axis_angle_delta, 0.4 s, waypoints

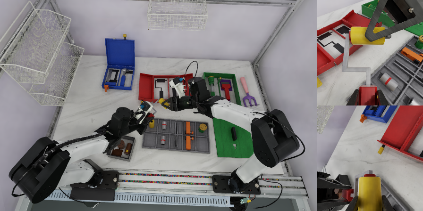R 325 11 135, 22 81 -54, 53 -56 -63, 27. L 269 81 110, 61 -65 -44, -73 -68 0, 22. Camera -110 45 853, 51 0 -86, 3 -100 2

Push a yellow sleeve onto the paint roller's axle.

right position: 0.6 0.3 0.3; rotation: 0.32 -0.94 -0.14 1.1; gripper: 0.0
left position: 0.0 0.0 0.0; rotation: -0.21 0.11 -0.97 0.4; gripper: 0.0
